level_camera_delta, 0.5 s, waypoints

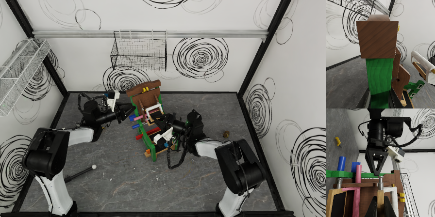R -30 668 495, -93 -2 37, 1 -100 -2, 8. L -142 683 576, 89 0 46, 44 -31 -84, 26. Camera 897, 1 77 64, 100 -1 0

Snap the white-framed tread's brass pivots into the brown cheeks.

R496517511497501499492 L499500500500500500495
